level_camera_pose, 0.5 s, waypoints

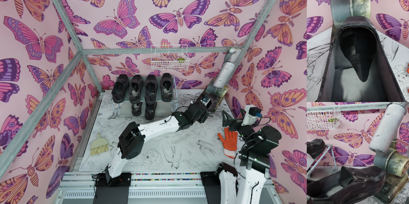R 386 517 364, -11 4 99, 99 3 11, 92. L 281 623 457, 62 43 66, 73 2 -69, 69. Camera 868, -1 77 64, 100 1 0
R597629341489504599599503511092 L570656364562543566573502431069

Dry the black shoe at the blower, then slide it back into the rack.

R597629341489504599599503510092 L573663366552515584570436468028
